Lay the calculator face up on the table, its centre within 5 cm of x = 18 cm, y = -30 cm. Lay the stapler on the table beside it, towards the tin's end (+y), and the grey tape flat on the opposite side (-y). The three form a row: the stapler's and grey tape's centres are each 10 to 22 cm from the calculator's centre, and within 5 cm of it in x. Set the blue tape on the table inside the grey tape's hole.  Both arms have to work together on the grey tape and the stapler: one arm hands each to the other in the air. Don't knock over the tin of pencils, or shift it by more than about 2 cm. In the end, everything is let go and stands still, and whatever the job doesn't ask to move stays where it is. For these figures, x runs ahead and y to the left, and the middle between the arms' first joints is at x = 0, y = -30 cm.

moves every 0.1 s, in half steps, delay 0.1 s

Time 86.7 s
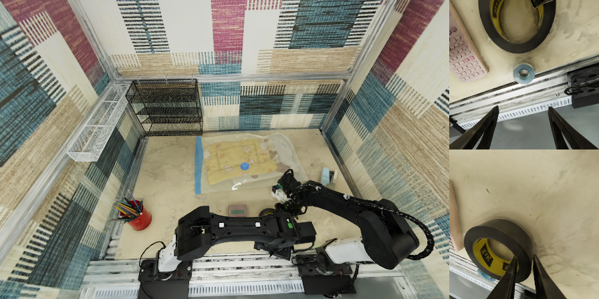C551 R558717327476597498593524529023 L540701295502600501595499468074

R509512504499506496500 L481522487492500510500
R509512504499506496500 L479522487492500510500
R509510504501506496500 L481520487492500510500
R509510504501506496500 L482520489494500509500
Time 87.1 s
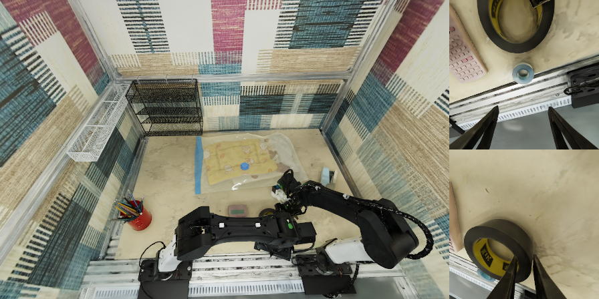C551 R558717327476597497593524529023 L540701294502600501595498467074

R509510504501506496500 L482520489494500509500
R509510504501506496500 L482520489494500509500
R509510504501506496500 L482520489494500509500
R509510504501506496500 L482520489494500509500
R509508504500506498500 L482518489494500509500
R507506503 L486514490493500507500
R505504503500504498504 L491508494497500505500
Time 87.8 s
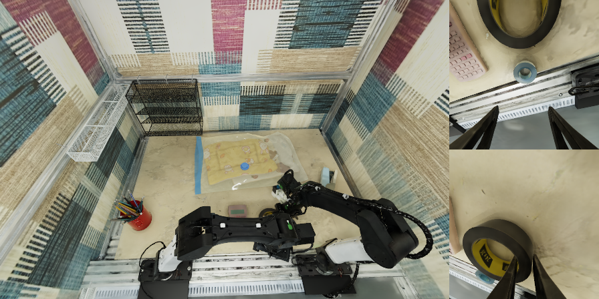C551 R559718327477597498594523527023 L539702294500600500595500467074

R502504500 L491504496
R502504500 L491504497
R502504500 L491502497
R504504497 L494500499
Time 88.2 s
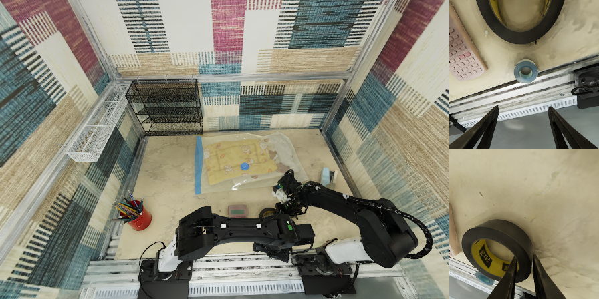C551 R559718328477597499594523526023 L539703293499600499594501467074

R504502497 L494500499
R504502497 L494500499
R502502498 L494500499
R502502498 L494500499
R502502498 L496500499
R504502497 L496500499
R504502497
R504502497
R504502497500500498540
R504502497500500498540
R504498497500500498540
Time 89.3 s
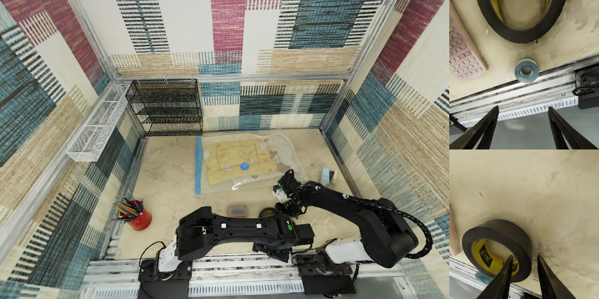C551 R559718328477597499594522526048 L538703293498600499594501467074

R504494497500500498534
R508478499500500498526
R510464500500500500510
R518436507500504500500
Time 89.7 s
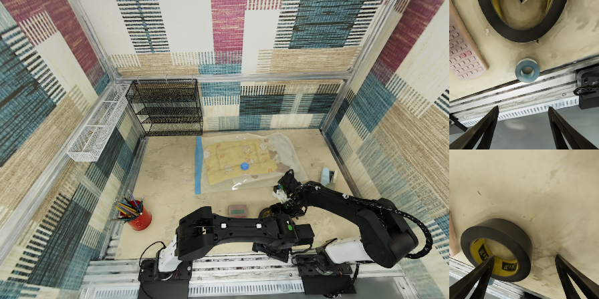C551 R560718327478597498594522525093 L538703293498600498594501467074

R523412516502508500500
R521426513
R535438512499510496500
R551448513494514491500
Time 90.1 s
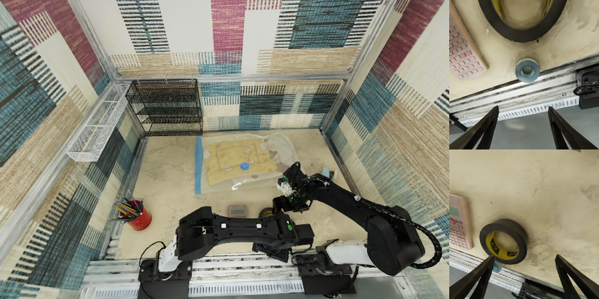C551 R562708331477597501595522520093 L538703293498600498594501467074

R552452517494514491500
R556458530497516492500
R563474533494516491500
R572484538492518491500
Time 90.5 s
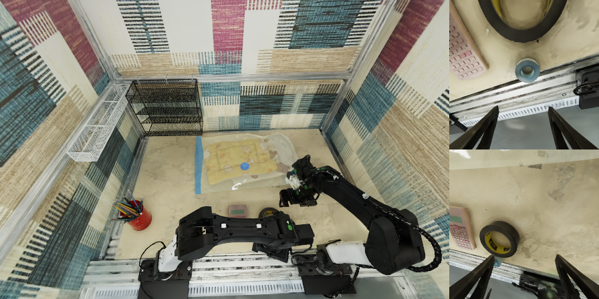C551 R570701336480598502598520508093 L538703293498600498594501467074

R573488542494518491500 L503500504
R573488546496516491500 L503502508
R574490548496516491500 L506504511
R553490533499510494500 L506504511
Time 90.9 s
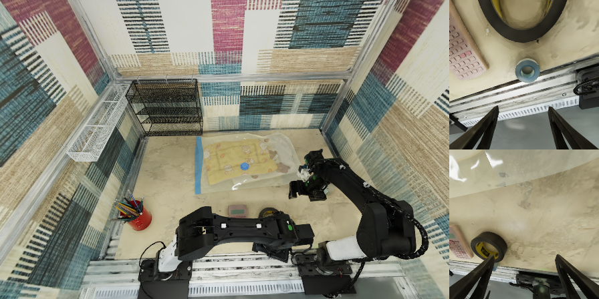C551 R582701343484599502599516494093 L538703293498600498594501467074

R553492533499510494500 L512508520
R557490536497512492500 L516514532
R570490550497516492500 L522518541
R553492537499512494500 L523510535
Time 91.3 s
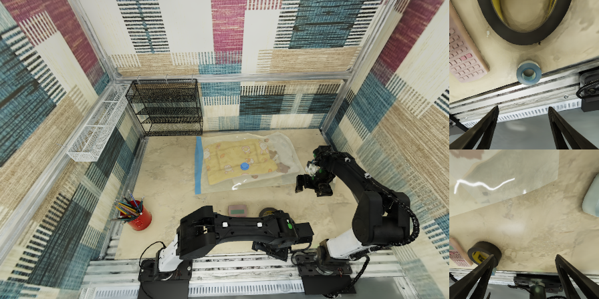C551 R591700349487599502598513484093 L538705295496600498594503467074

R553492533497512492500 L526508530
R557492534497514492500 L527510526501502494500
R570490550497518492500 L530514529501500494500
R557494534497514494500 L527512528501500494500
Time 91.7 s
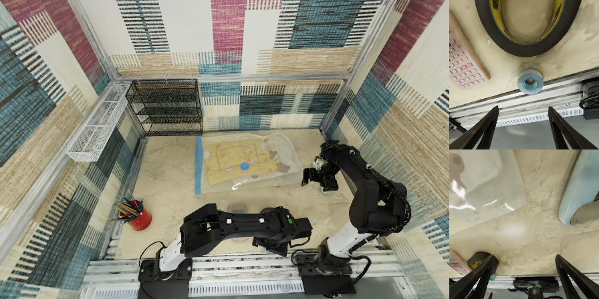C551 R600700356490599502596510475093 L539708298495600498594504467074

R556494530497516492500 L526514522501500494500
R557494532495518493500 L525516516501500492500
R567492543495520493500 L525520512501500492500
R557494532495518495500 L521518513501500494500
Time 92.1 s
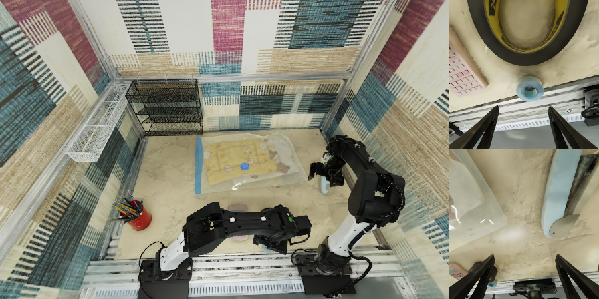C551 R609700363493600502594507466093 L540710300495600498594504467074

R549500522495516495500 L514524512
R539502515493512495500 L510530510
R538504520495512495500 L508532509
R538506518495512495500 L508530509
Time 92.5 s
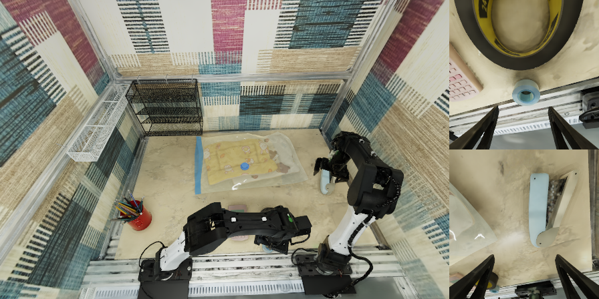C551 R617700368495600502591505458093 L541712300497600498594502467074

R528502509495510497500 L508522509
R521504506495508497500 L508522511
R519506505498506498500 L508524511
R517510503498504498500 L508526509
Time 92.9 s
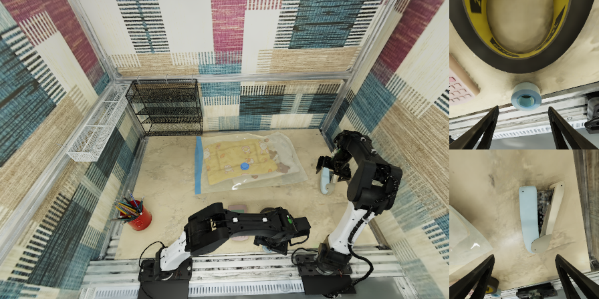C551 R621702370497600501589503454093 L541714300497600498594502467074

R519512505498504498500 L508526509
R518510507 L508524509
R514512508 L508522509
R511510506 L508522509
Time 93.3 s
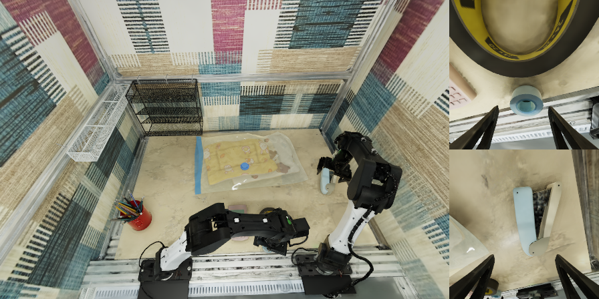C551 R622704370497600500588503452093 L541717300497600498594502467074

R509506506 L506518509
R509506504 L506516509
R508506501 L506512509
R508506501 L506512509
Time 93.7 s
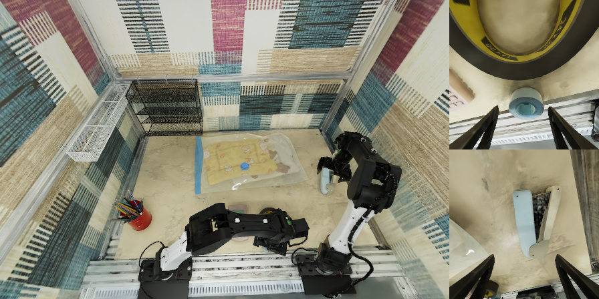C551 R623704371497600501588503452093 L541718301497600498594502467074

R506504499 L506512509
R506504499 L506512509
R506506499 L506512509
R506504499 L506512509
R506504499 L506512509
R506504499 L506510509
R506504499 L505508507
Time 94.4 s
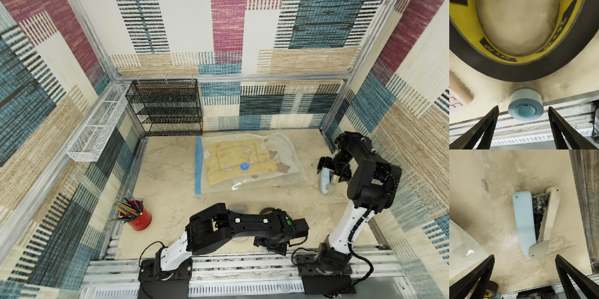C551 R623704371497600501588503452093 L541718301497600498594502467074

R506504499 L505504505
R506504499 L505500503
R504500499 L505500503
R502496500 L503500504
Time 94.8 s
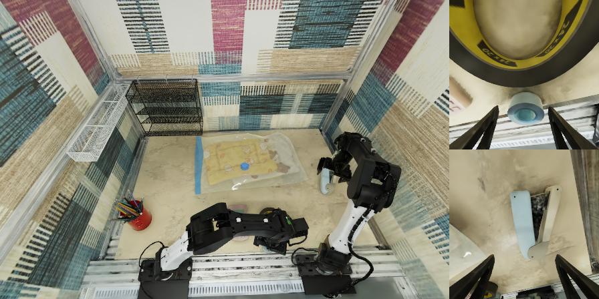C551 R623705371497600500588502452093 L542719301497600498594502467074

R502496502
R502496502
R500496502
R500496502
R500496502
R500496502
R500496502
R500496502
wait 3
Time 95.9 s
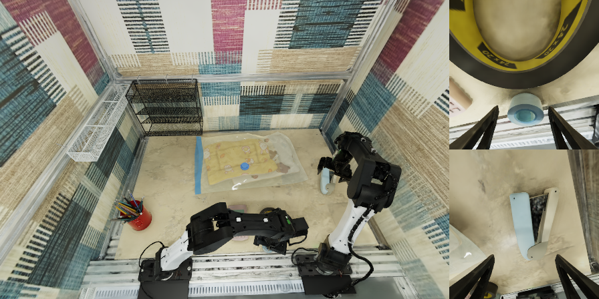C551 R623705371498600500588502452093 L542719302498600498594502467074

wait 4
L502500500500500498494
L502500500500500498494
L500500500500500500488
L498500498500500500488
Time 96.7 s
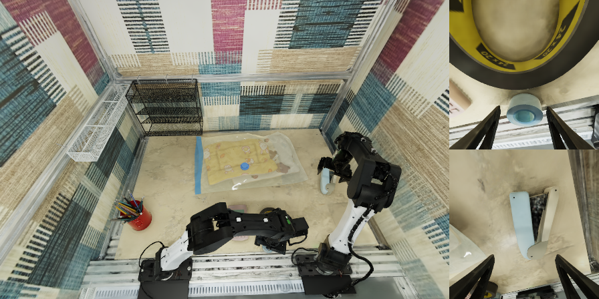C551 R623705371498600500588502452093 L542719302498600498595501467067

L498500498500500500488
L498500498500500500488
L498500498500500500488
L498500498500500500488
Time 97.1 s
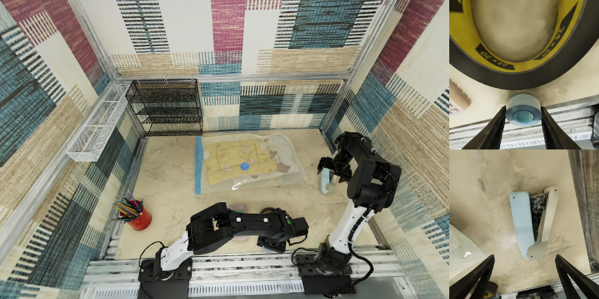C551 R623705371498600500588502452093 L542719302498600498595501467050

L498500498500500500488
L498500498500500500494
L498500498500500500494
L498494498500500500494
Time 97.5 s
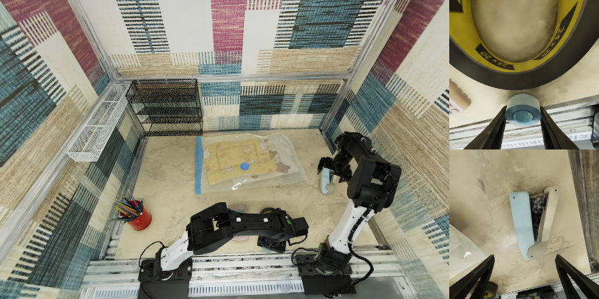C551 R623705371498600500588502452093 L542719302498600498595501467048

L498486498500500500504
R506504499 L498464500500504500500
R509508496 L498442502500506500500
R519518494 L502414514502516500500
R525528493 L513392524503526495500
R521528494 L510408523503522495500
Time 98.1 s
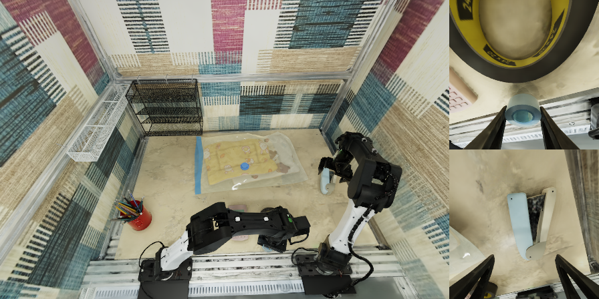C551 R625705371498600500587502451093 L543715302497600498593502463048

R511536492 L507424541504530497500
R505540493 L506440556504538501500
R501534494 L508450553504534499500
R501534496 L510478555504534501500
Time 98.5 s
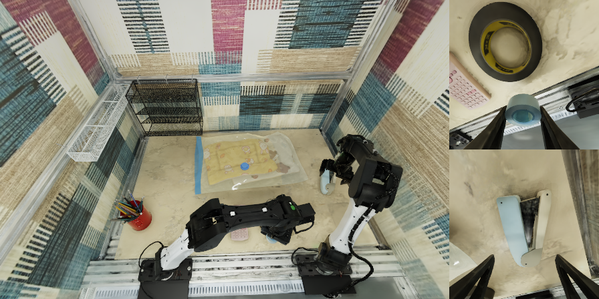C551 R627709370498600500587502451093 L547703309502600499587498451048

R502530498 L505502548503532508500
R501530496 L509510547503530508500
R501528496 L512504545503526504500
R501524494 L506496531502518502500
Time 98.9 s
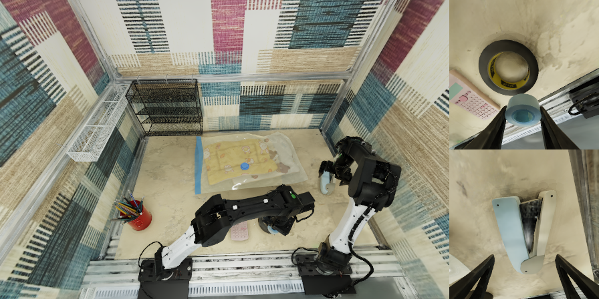C551 R627712370498600501587502451093 L549704316500600499580499440048

R501524494 L507494525502516502500
R501524492 L506496521502514502500
R501526492 L508500521500512502500
R501526492 L506504521500510502500
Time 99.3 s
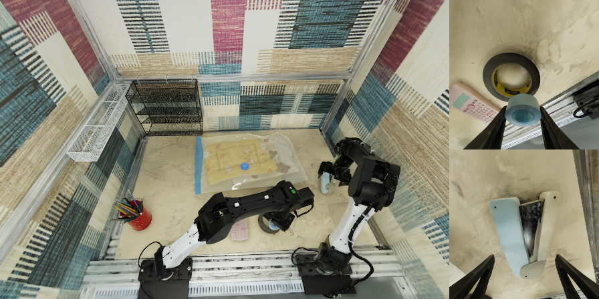C551 R627714371498600501587502451093 L550705319500600499575499434048

R501526494 L506502521500510502500
R501522494 L505500515500508502500
R501522492 L504500511500506502500
R500524490 L501502508498504502500
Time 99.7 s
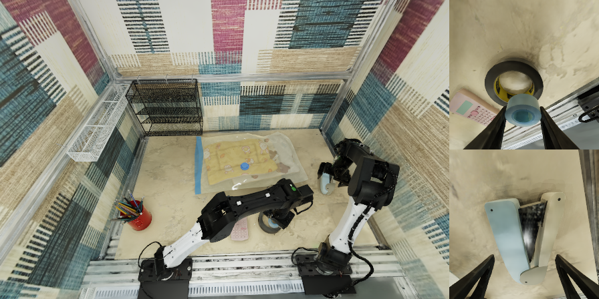C551 R627715371498600501587502451093 L551706322499600499573500431048

R498522490 L501500506
R501518492 L503498506
R501514492 L503494504
R501512492 L504492501
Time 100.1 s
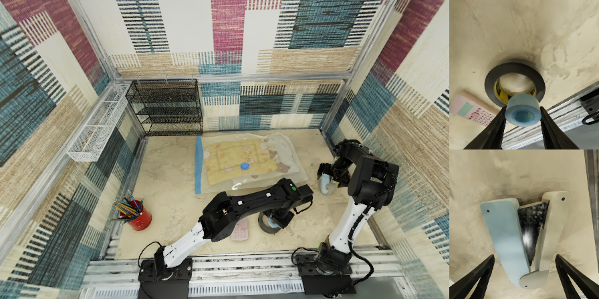C551 R627717371498600501587502451093 L551708322497600498572500430048

R501512492 L502492502
R499512492 L502492502
R499512492 L502492502
R498512490 L502492502
R499512492 L502492502
R499512492 L502492502
R498512490 L505492503
R498512490 L505492503
R498512490
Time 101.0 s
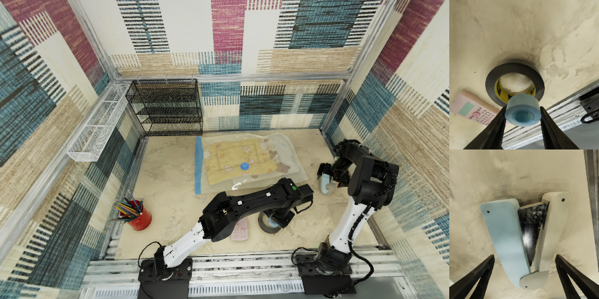C551 R627717371498600501587502451093 L551707323498600498572500430048

R498512490
R500512490 L498506498
R501510492 L498504500
R501506496
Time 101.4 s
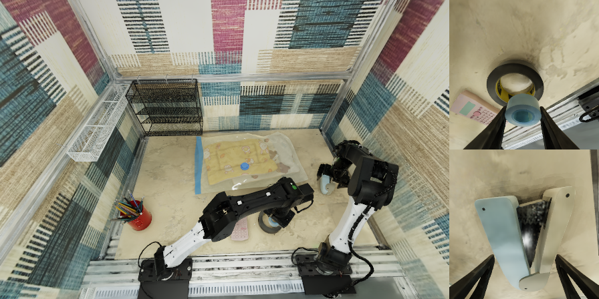C551 R627718370498600500587502451093 L551706323498600498572500430048

hold
R500504498
hold
hold
R500504498
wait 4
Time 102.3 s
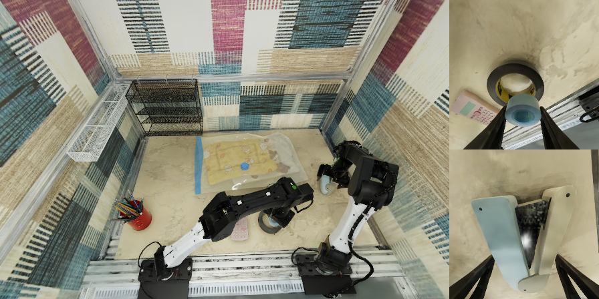C551 R627718370498600500588502452093 L551706323498600498572500430048

R500500500500498500494 L497506507
R500500500500498500494 L494508513
R500500500500498500488 L492518522
R498500500500500500488 L491528526
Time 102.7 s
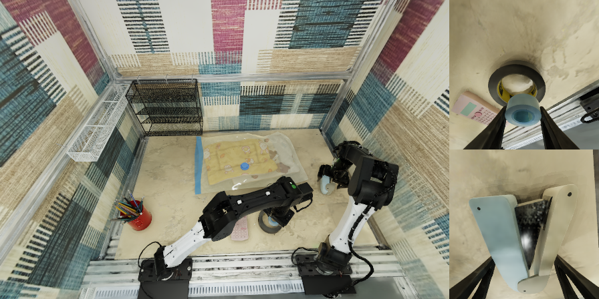C551 R627718370498600500588502452087 L551706324498600498572500430048

R498500500500500500488 L493540518
R500500500500500500488 L499540508
R500498500500500500488 L504532501
R500498500500500500488 L510524500
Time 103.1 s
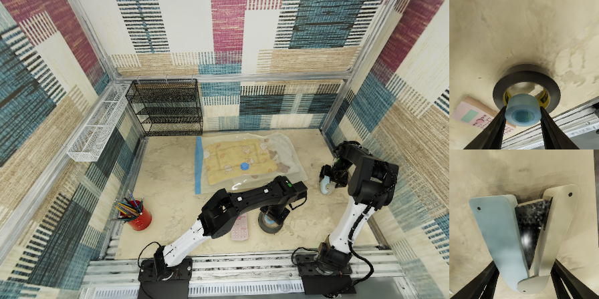C551 R627718370498600500588502452069 L548712327496600497572501431048

R500500500500500500488 L510520500
R498500500500500500488 L508520501
R498498500500500500488 L506522499
R496498501500500500488 L506516499
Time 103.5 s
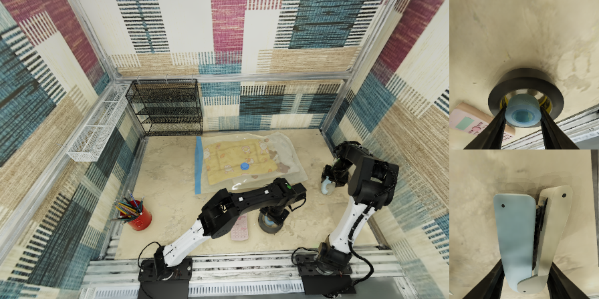C551 R628718370498600500588502452055 L549715327497600498572501431048

R496498501500500500494 L506518499
R496498501500500500494 L506518499
R496498501500500500494 L504516497
R496498501500500500504 L501514496
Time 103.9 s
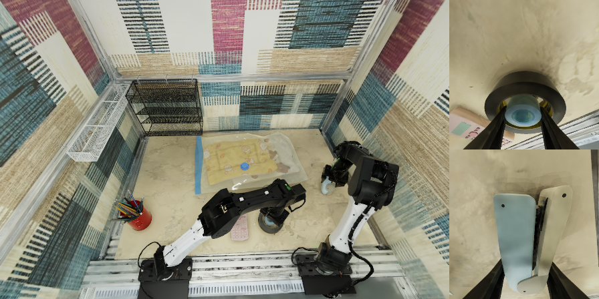C551 R628718370498600500588502452055 L549717327498600498572500431048

R496498501 L502508498
L502506498
L502504498
L502504498
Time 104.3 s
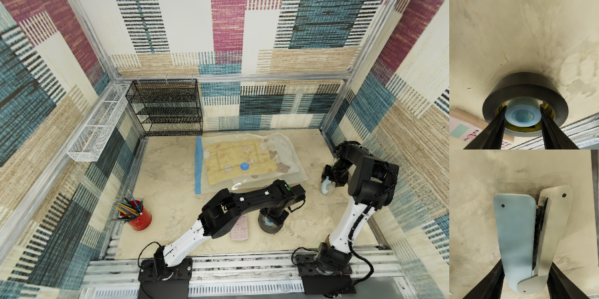C551 R628718370498600500588502452055 L549717327498600498572500431048

L502504498
L501504496
L501504496
L502504498
L502504498
L501504496
L501504496
L502504498
L502504498
L501504496
L501504496
L502504498
L502504498
L501504496
L501504496
L502504498
L502504498
L501504496
L502504498
L502504498500500500514
L502504498500500500506
L501504496
L502504498
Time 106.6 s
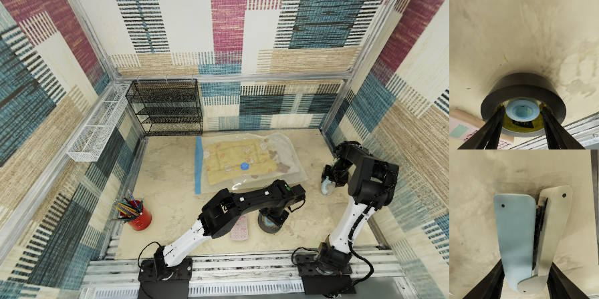C551 R628718369498600500588502452055 L549717327498600498572500431055

L502504498
L501504496
L501504496
R500492500 L502500498
R500486500 L501496496
R498464500 L502484498
R498444500 L502474498
R489424504508492501500 L502456498502502498500
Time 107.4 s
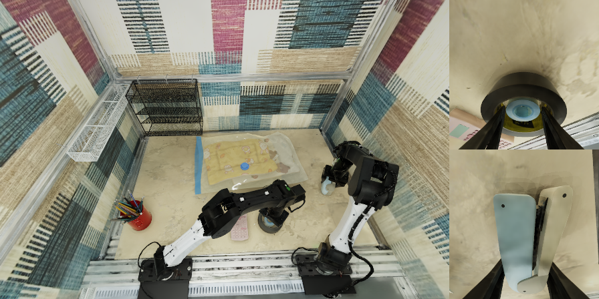C551 R627718368497600498588501452055 L549717327497600498572500431054

R482408515518486501500 L504444499
R465406521531476503500 L500436498504504491500
R448412526540466505500 L498428500507506484500
R432426529544458508500 L492424501510508478500
